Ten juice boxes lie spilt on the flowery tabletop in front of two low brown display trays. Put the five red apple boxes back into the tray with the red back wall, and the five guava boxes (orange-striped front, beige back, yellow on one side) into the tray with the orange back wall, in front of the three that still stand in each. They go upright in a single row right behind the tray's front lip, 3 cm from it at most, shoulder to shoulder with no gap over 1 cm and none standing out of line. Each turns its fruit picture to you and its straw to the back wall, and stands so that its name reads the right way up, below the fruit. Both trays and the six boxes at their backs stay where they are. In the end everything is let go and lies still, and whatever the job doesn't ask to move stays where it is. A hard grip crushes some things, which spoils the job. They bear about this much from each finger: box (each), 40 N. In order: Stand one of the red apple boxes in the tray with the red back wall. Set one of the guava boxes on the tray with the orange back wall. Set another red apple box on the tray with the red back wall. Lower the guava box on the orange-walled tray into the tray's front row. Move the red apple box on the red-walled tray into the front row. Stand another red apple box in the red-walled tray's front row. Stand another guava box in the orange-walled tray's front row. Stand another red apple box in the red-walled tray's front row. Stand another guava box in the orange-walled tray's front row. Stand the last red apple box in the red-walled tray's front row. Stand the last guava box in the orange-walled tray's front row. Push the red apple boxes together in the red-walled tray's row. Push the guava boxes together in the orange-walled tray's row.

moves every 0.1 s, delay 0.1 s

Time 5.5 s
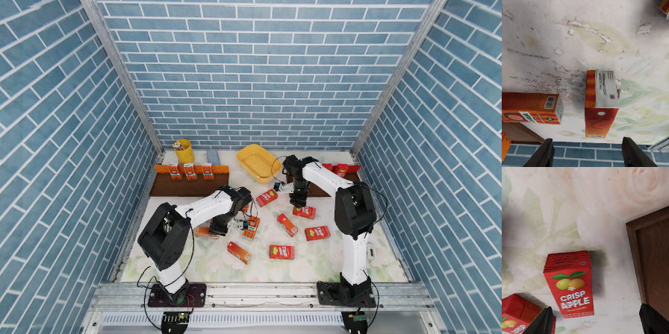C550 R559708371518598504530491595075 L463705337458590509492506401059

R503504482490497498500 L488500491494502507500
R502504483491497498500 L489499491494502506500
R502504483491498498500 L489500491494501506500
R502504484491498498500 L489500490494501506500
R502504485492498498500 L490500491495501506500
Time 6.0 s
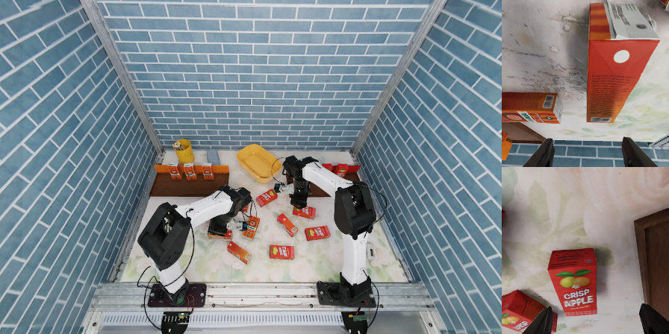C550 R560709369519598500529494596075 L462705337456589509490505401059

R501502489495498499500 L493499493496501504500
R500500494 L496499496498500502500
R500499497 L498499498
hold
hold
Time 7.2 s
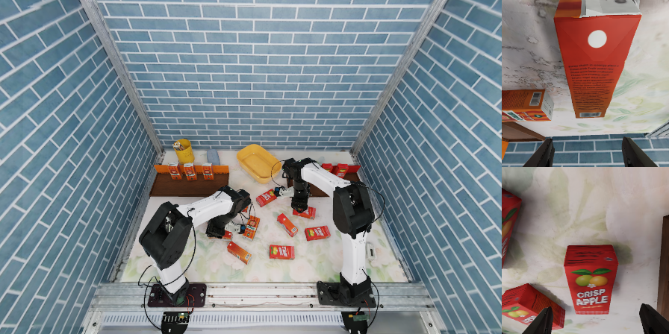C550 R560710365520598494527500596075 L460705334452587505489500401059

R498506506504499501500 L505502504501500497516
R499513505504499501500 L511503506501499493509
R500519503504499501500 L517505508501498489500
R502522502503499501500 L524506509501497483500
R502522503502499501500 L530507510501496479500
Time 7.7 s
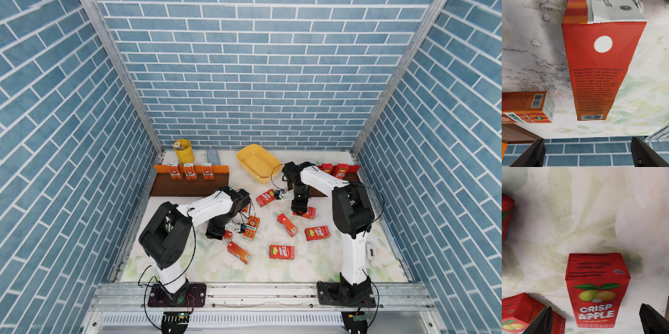C550 R561715364520598494526501597075 L460706335454589505490500400074

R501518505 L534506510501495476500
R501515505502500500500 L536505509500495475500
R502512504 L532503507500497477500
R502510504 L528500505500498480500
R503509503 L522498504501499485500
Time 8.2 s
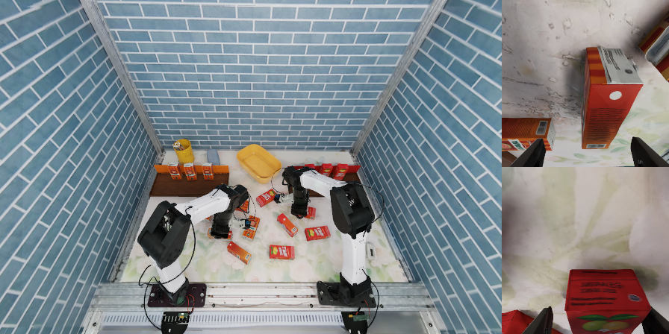C550 R561720363520598495525500597075 L468709336473596500497499400074

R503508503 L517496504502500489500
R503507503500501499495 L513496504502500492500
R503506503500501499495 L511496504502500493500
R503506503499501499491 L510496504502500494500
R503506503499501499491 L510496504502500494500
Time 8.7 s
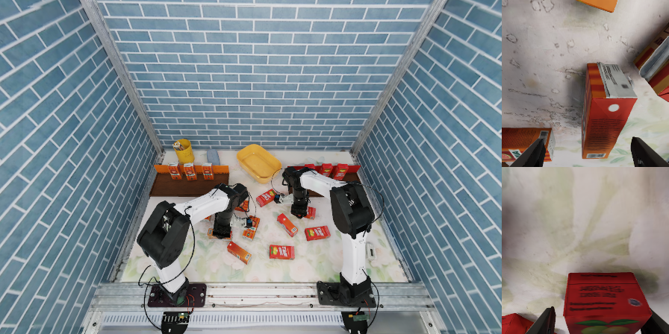C550 R561721363519598496525499597069 L470710336479598498498498400074

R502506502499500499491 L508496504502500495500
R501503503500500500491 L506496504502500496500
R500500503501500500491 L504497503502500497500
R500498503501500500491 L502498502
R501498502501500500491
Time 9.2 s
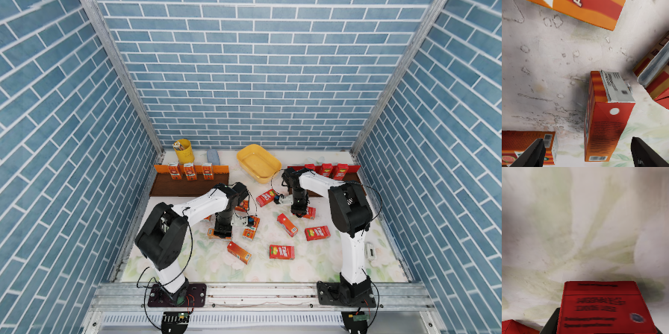C550 R561722363520598495525500597054 L472709336484599500498499400074

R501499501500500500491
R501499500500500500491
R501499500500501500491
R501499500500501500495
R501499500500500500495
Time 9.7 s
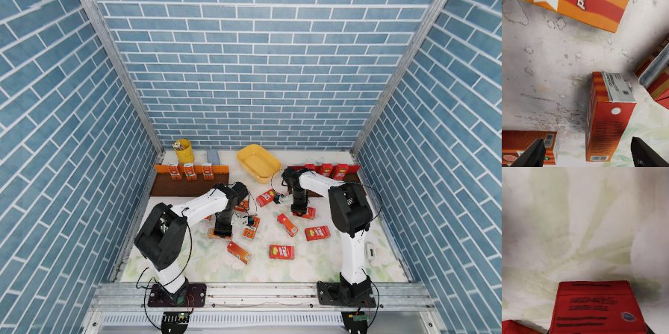C550 R561722364520598495525500597046 L473709337485599501498500400074

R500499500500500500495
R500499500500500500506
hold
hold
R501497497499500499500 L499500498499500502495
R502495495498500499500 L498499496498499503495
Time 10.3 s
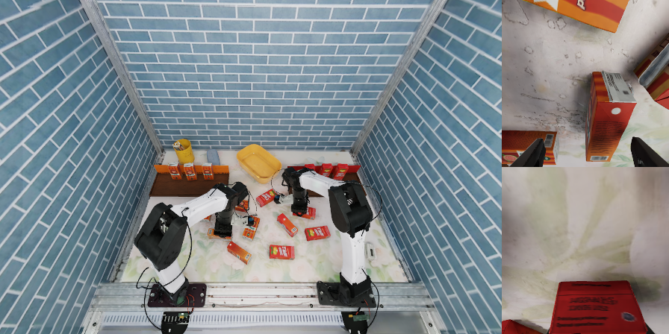C550 R561722364520598495525500597046 L473709337485599501498500400074

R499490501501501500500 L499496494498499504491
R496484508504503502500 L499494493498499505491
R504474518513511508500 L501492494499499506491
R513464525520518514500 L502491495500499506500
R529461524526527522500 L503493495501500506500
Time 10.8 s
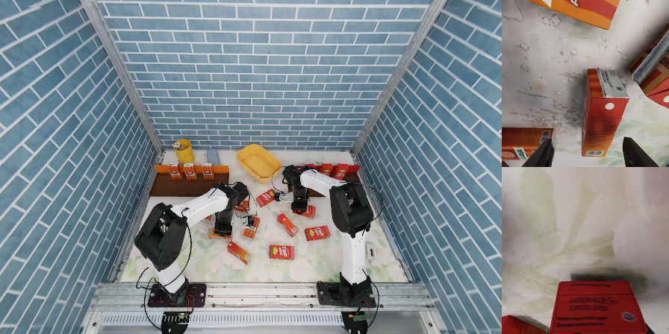C550 R562719366517598498529497596046 L473707336483599499499499400059

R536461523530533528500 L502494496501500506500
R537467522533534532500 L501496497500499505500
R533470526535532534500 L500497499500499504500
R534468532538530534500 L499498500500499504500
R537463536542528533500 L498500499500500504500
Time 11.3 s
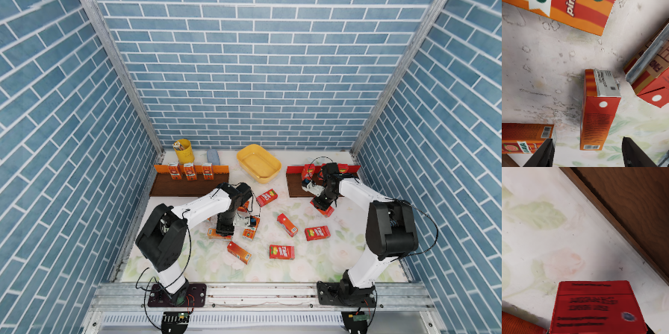C550 R583710368494596526570485570046 L474705335481598500499500400059

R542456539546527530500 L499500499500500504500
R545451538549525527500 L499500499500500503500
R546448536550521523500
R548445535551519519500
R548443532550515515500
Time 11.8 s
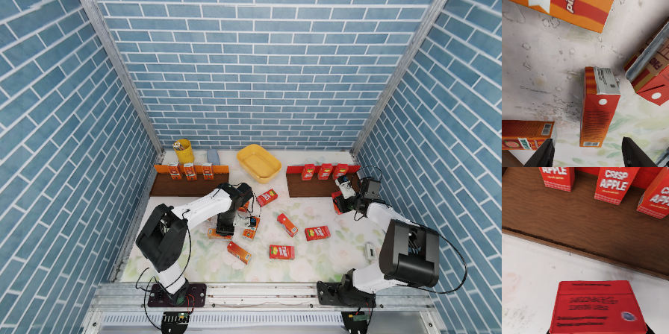C550 R605705372488573567595490528046 L474705335479598501499501400059

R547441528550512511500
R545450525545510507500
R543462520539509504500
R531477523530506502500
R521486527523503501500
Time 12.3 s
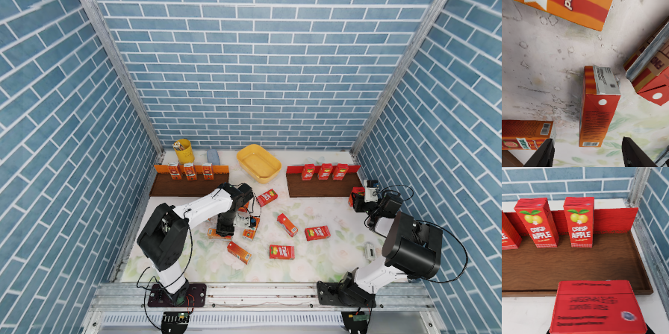C550 R626702377500541591600498501046 L473705335477597501499500400059

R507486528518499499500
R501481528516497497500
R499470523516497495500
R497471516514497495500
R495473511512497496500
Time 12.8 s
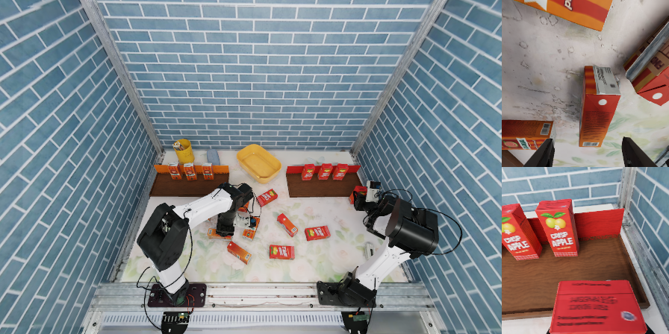C550 R630707382502535594600502497046 L473705335477597501499500400059

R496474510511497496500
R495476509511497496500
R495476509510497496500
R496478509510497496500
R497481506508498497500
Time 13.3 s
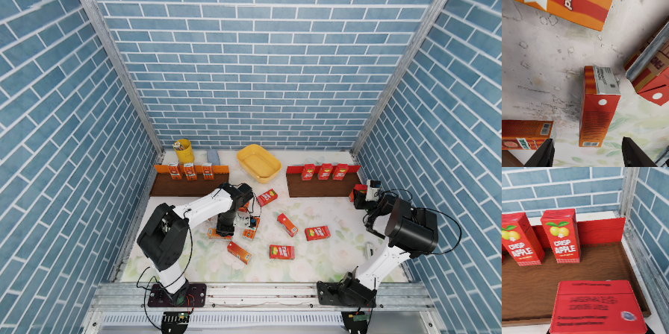C550 R630704384501531595600501498046 L473705335477597501499500400059

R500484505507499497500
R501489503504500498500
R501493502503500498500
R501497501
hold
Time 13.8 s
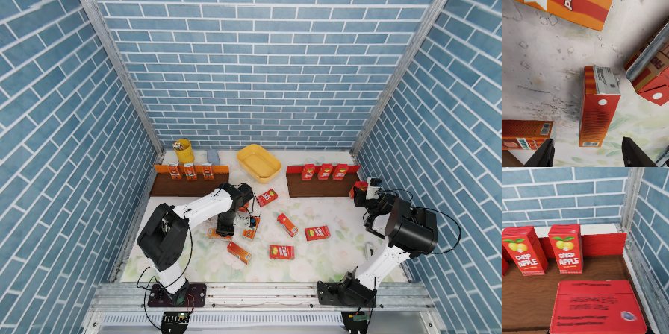C550 R629700385500525597600499500046 L473705335477597501499500400059

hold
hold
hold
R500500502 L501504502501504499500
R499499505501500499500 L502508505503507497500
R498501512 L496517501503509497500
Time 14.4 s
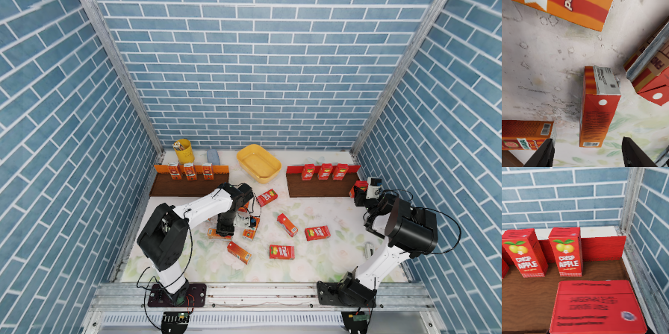C550 R629699386500524597600498500046 L474706335478598501498501400059

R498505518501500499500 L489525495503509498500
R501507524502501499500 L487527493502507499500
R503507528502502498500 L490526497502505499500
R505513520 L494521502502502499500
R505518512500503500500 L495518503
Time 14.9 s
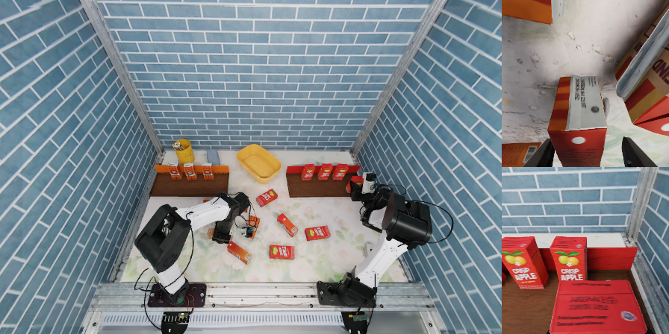C550 R627701395498521598600496503046 L470715331478597501489499401059

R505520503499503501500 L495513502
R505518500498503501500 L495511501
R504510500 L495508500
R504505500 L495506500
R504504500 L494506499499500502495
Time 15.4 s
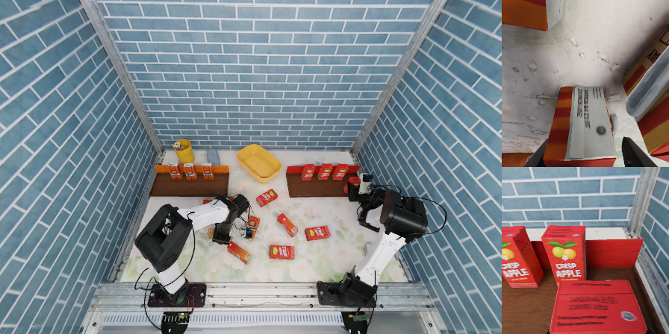C550 R628706396498522598600497503046 L470718331479598503488501401059

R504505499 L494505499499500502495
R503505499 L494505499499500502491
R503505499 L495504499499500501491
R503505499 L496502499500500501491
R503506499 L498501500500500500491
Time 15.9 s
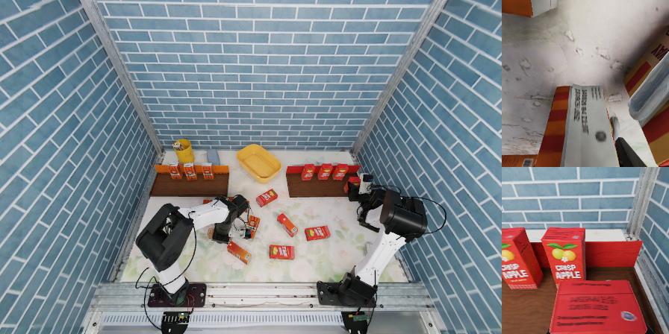C550 R628706396498521598600496503046 L469719331478597503488500401046

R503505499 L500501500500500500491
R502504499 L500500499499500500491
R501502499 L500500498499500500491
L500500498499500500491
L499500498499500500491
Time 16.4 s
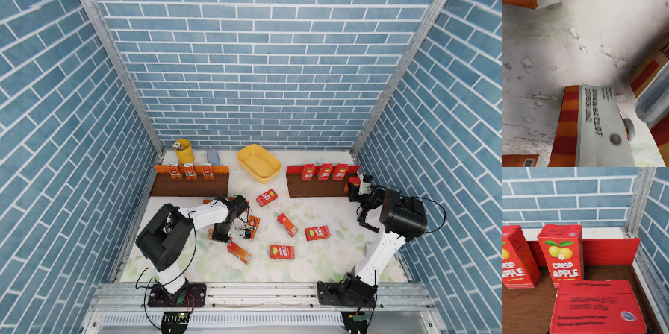C550 R628707396500522598600496501046 L469720332478597504488501401030

L499500498499500500491
L499500498499500500491
L499500498499500500495
L499500498499500500495
L499500498499500500495
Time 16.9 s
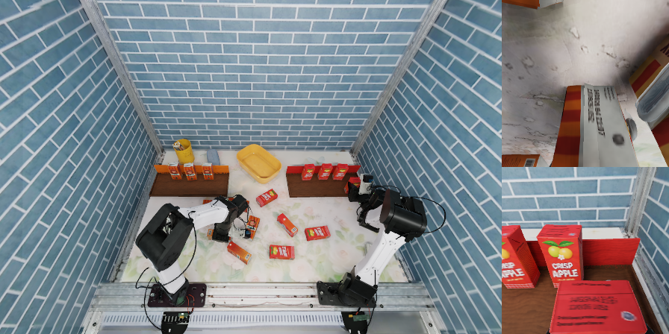C550 R628707396500522598600496501046 L469720332478597504488501401028

L499500498499500500506
L499500498
L499500498
L499500498
L499500498
L500500498
L500500498
L499500498
L499500498
L499500498
R500502500499500500521 L500500498
R500501500499500500521 L500500498
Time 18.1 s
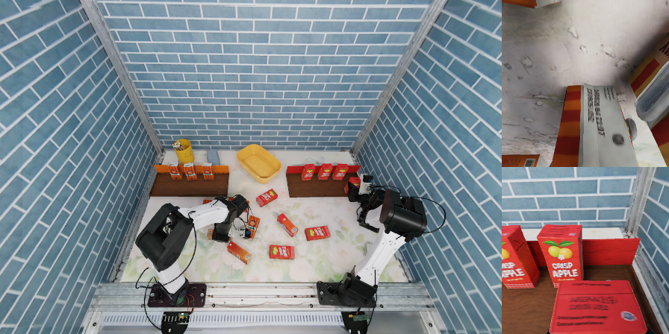C550 R628707396500521598600496501049 L469720332478597504488501401029

R500501500499500501513
hold
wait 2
R500501499 L497498496498499501500
R500501498 L495495493497499502500
R501499495 L495488492498494503500
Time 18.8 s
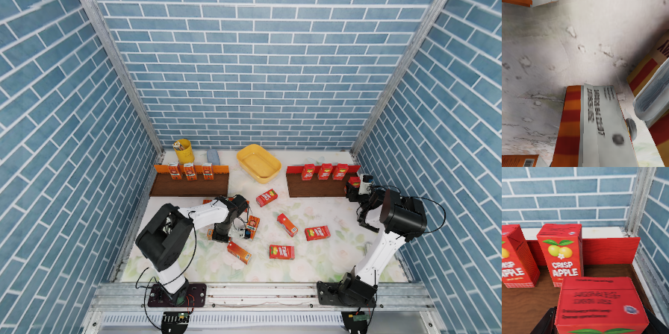C550 R628707396500522598600497501065 L468720332478597503488501401029

R501497492 L496481495500489503500
R501494487 L494470511511477504500
R502489483500499499500 L494460527521468505500
R503486474499499500500 L489459541532459507500
R502486468498498501500 L480463547537454511500
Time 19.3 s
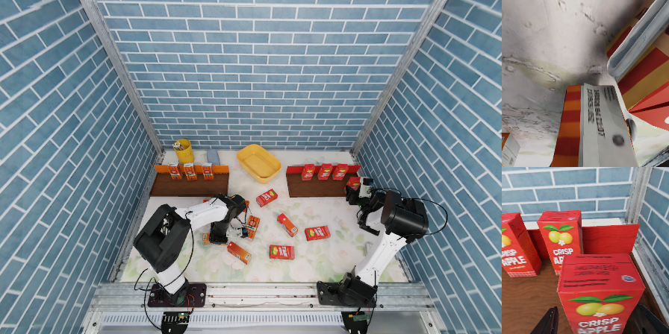C550 R628709392500525597600499500065 L464714328471596495510498400028

R493492462492497503500 L472469547540452514500
R485499458488495506500 L468471548543451516500
R471499460483493507495 L468472549546452515500
R463500463480492508495 L468473550549452515500
R455503468477490508494 L469476549550453514500
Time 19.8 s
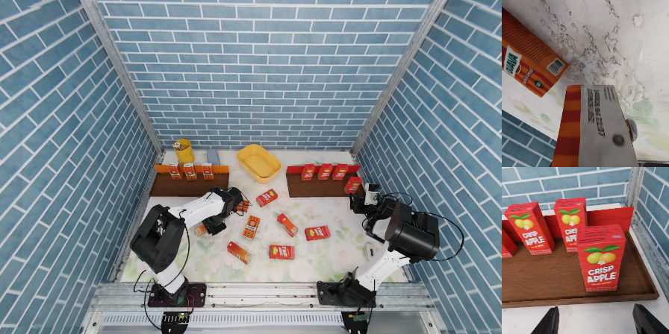C550 R625705377498536593600505501063 L454707339454588509558537427028

R450509470474490508500 L470477549552455513500
R445515470469489507500 L470476549554457512500
R447514470468490504500 L471476550557459511500
R449508471467490501500 L472475552561461511500
R449506468466490498500 L472475553563463511500
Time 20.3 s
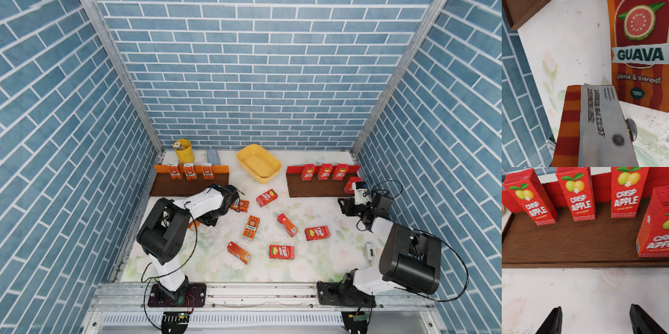C550 R606704369483560578598514511059 L441705348434573515573568490028

R447505466465489495500 L472475553565465511500
R446504464464488493500 L472475553567467511500
R446502463463487490500 L472475553569470512500
R447501463463487487500 L473476553570473513500
R449504461462486484500 L473479552569476513500
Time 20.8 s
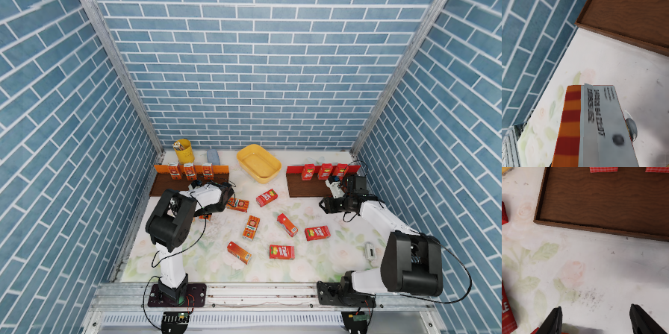C550 R582702362476586546596513526059 L429703359418554519554560560028

R450505459462486481500 L473481551569479513500
R452502460465485478500 L475488545560484513500
R454499462467484476500 L478494540551488514500
R456498468472484476500 L486497533538493512500
R458499472475484476500 L494498527529497511500
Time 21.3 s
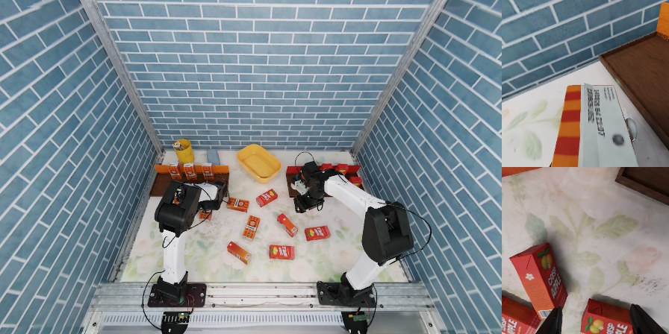C550 R555702355490599506588506547059 L418708368408535519528521594029

R462503479482486480500 L499492523522500510500
R466506485487487483500 L501494520517501507500
R485508485490492487500 L502494519514501506500
R499508485491496490500 L502494518513501505500
R510504485493499493500 L502494517512501505500
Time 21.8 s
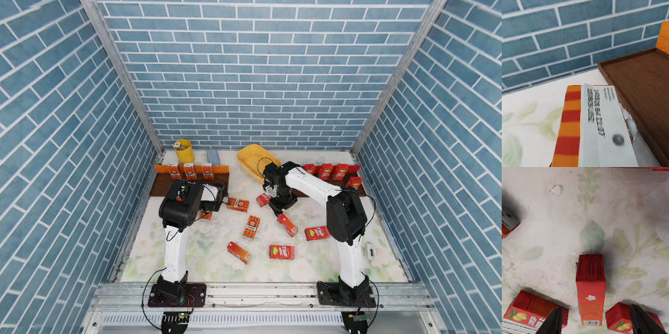C550 R536706353508599490578500563059 L417709370406528521525512596029

R510500489494500495500 L502493517511501504500
R509500490495500496500 L502493517511501504500
R508500490495500496500 L502493517511501504500
R508500491495500496500 L502493517511501504500
R508500491495500496500 L502493514510501503500
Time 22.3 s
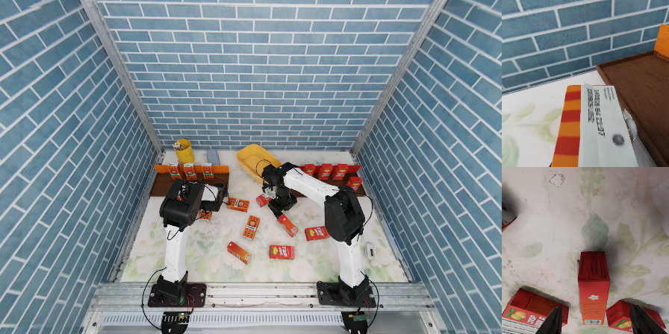C550 R537706352510599488578499563059 L417709371406526522525510596029

R507500492496500496500 L502494510507501502500
R505500495497500497500 L501495506505501502500
R503500497 L500495503502501502500
L500495501
L500495500499501503500
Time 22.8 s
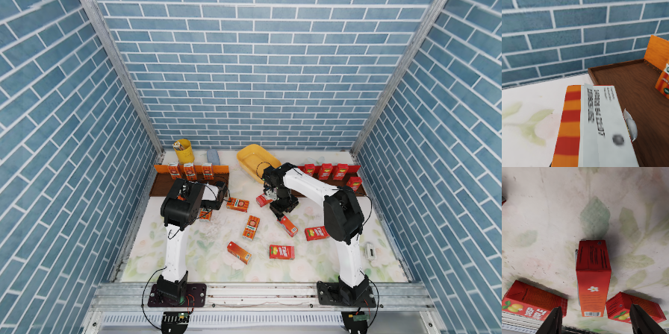C550 R539706349514598484577499563059 L417709374406524524525501597029

L499495499498501503500
R499499502 L500496499498500502500
R499499502 L500498498
R499499502 L500498498
R499500501
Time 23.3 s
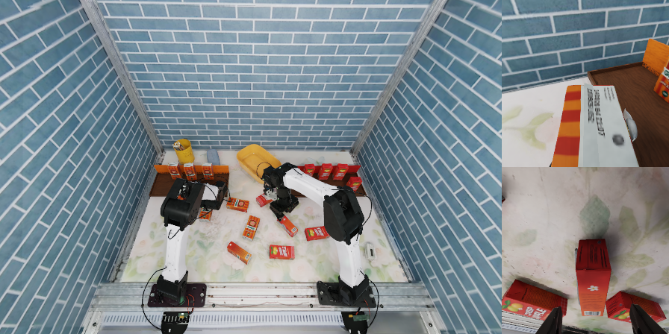C550 R539706349514598484577499563059 L417708374406522525526502597029

R499500501
hold
hold
hold
hold
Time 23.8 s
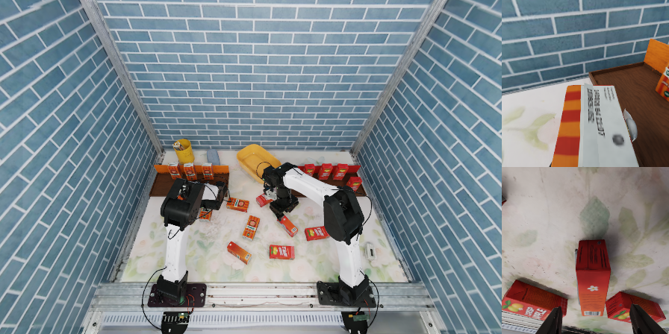C550 R539706349514598484577499563059 L417708374406522524525503597029

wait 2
R498504502502501502500 L500503501
R497508504503501503500 L500504501
R499516501503501502500 L500506501
R501522497 L501506501
R503524495 L501506501
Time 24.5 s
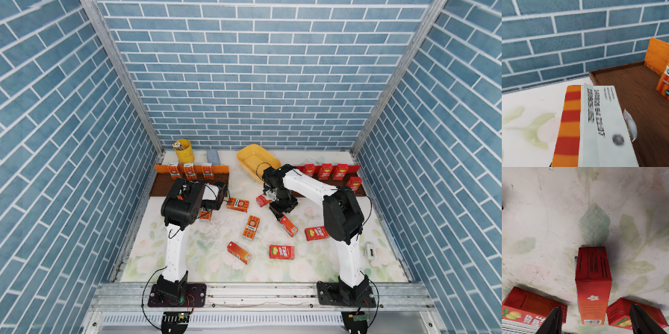C550 R539709350513598485578499563059 L417708374405522524525504597029

R503524496501501501500 L501506501
R502519497 L500506501
R501515499501500501500 L500506501
R501510499 L500506501
R501507499 L501506501
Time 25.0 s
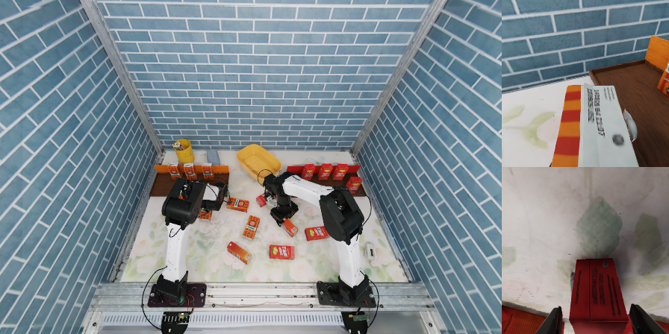C550 R540717348514598485578499563059 L417709374405522524525505597029

R501506498 L501506500
R502505497 L501506500
R502504497499500500495 L500506500
R502504497499500500495 L500506500
R502503497499500500491 L500506500
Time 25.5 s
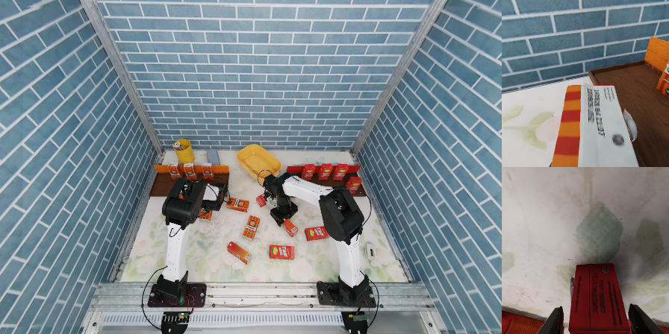C550 R540718348513598485578499563057 L417709374405521524525504597029

R501502499499500500491 L500506499
R500500500500500500491 L500505498
R500500500500500500491 L500506498
R500500500500500500491 L500506498
R500500500500500500491 L500505498
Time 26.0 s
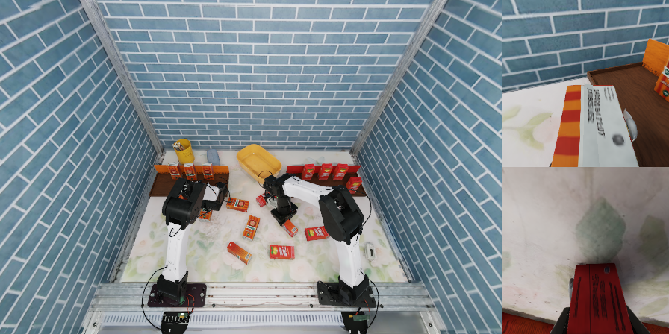C550 R541719347514598485578499563039 L417709374405520525526503597029

R500500500500500500491 L500505498
R500500500500500500491 L500505498
R500500500500500500491 L500505498
R500500500500500500491 L500505498
R500500500500500500491 L500505498
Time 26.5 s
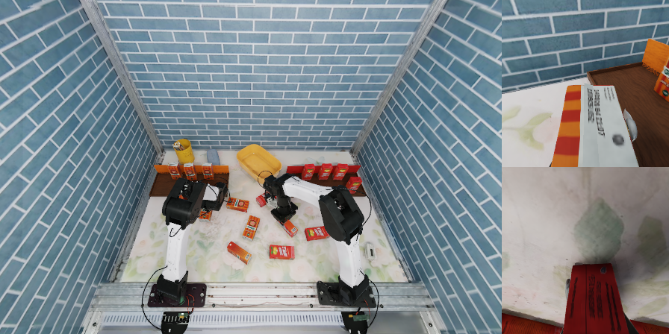C550 R541719347514598485578498563028 L417709374405520525526503597029

R499500499499500500491 L500505498
R499500500499500500495 L500505498
R500500500500500500495 L500505498
R499500500500500501495 L500505498
R499500499499500500506 L500505498
